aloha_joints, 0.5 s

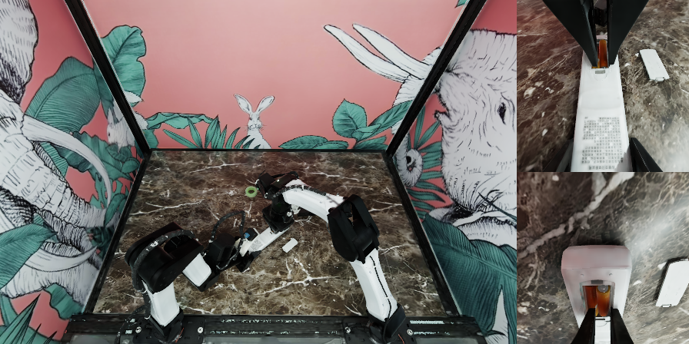R joints 40 130 104 -64 -6 91, 320 -12 34, -9 8 -99, -78 -63 2, 12. L joints -38 102 15 55 9 8, 258 66 15, 55 -64 -53, -77 -64 -2, 48. Camera -121 44 903, 63 1 -77, 1 -100 0
[-0.656, 1.783, 0.265, 0.959, 0.159, 0.145, 0.52, 0.693, 2.272, 1.811, -1.120, -0.109, 1.581, 0.13]

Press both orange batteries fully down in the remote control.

[-0.651, 1.798, 0.264, 0.950, 0.160, 0.134, 0.05, 0.679, 2.252, 1.886, -1.209, -0.012, 1.565, 0.13]
